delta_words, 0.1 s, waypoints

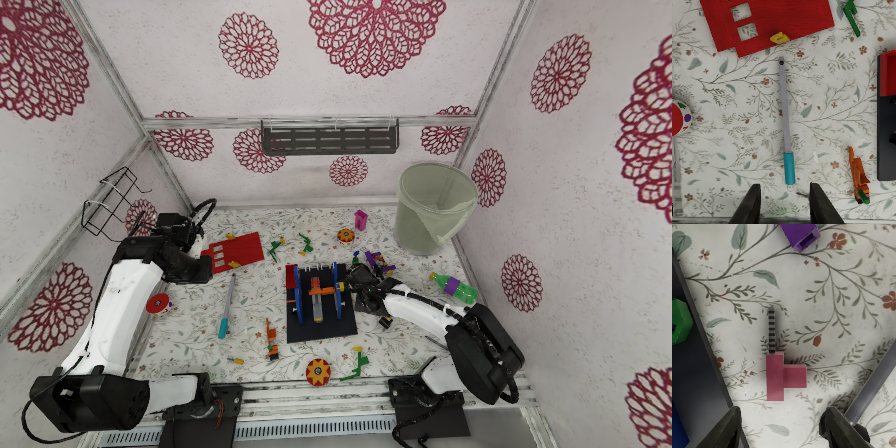R 121 823 366, 6 93 36, 98 1 -20, 57. L -365 650 371, -1 95 31, 100 0 4, 30. Camera 884, 0 76 65, 100 0 0

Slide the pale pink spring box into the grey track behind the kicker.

R right 4 down 24 away 6 tipnear 1 open 1 L away 1 tipaway 0 close 1
